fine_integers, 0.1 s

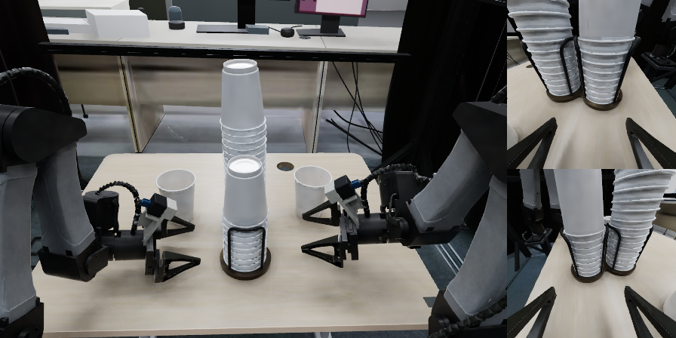R 245 -133 88, 16 96 -21, 98 -18 -4, 93. L 257 98 49, 21 -96 -20, -98 -22 -1, 93. Camera -248 -1 553, 84 -4 -54, -3 -100 2
24515,-13282,8776,-15148,-12306,-11885,9261,25651,9794,4854,15310,-12411,12564,9320

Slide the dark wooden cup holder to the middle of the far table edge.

24630,-13400,9260,-15005,-12690,-12275,9320,25643,9796,4823,15310,-12411,12564,9320
